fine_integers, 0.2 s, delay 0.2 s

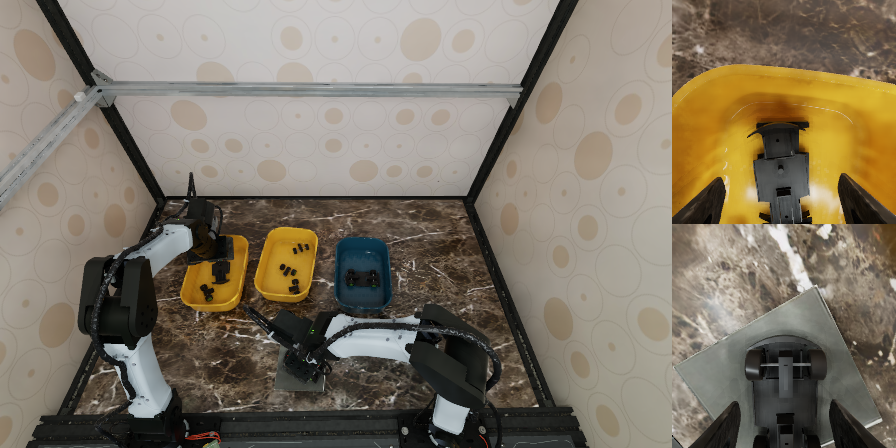R 152 22 31, 13 23 -96, 86 -51 -1, 64. L 449 292 58, 36 3 -93, 14 -99 2, 80. Camera -116 -44 866, 65 -2 -76, -2 -100 2
15203,2229,3062,-25954,-14723,-3469,6367,44913,29240,5773,-30706,-2257,-5828,7982

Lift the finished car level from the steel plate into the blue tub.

14977,1855,773,-26030,-14910,-3242,6422,48114,29943,3210,-30244,-3559,-6053,6730
